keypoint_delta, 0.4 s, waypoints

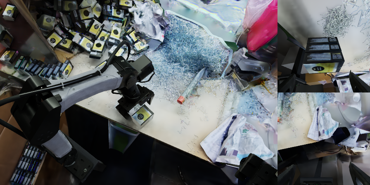R 295 499 14, 25 89 38, 82 2 -58, 92. L 3 707 247, 27 94 -23, 73 -5 68, 91. Camera 800, 0 91 41, 100 0 0

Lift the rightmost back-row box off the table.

R500500500500499500500500500 L441468546395518592411506564
